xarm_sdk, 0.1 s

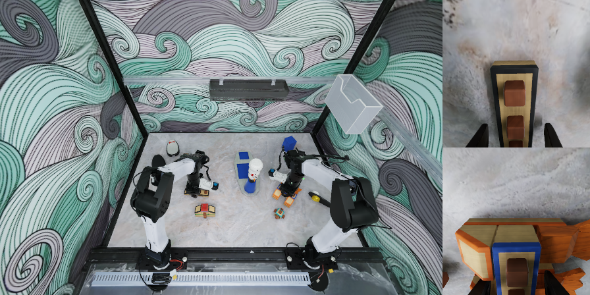R 288 -264 46, 2 0 -100, 77 -64 1, 48. L 299 192 22, 0 1 -100, -99 11 0, 51. Camera -138 68 869, 66 -1 -75, 0 -100 0
right.set_servo_cartesian([288.4, -264.3, 45.7, 179.2, -0.9, 50.3])
right.set_gripper_position(413)
left.set_servo_cartesian([299.1, 192.1, 22.5, 179.7, 0.6, -96.0])
left.set_gripper_position(445)

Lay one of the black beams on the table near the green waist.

right.set_servo_cartesian([288.2, -264.4, 45.5, 179.3, -0.8, 50.3])
right.set_gripper_position(411)
left.set_servo_cartesian([299.6, 191.5, 15.4, 179.9, 0.6, -95.9])
left.set_gripper_position(449)
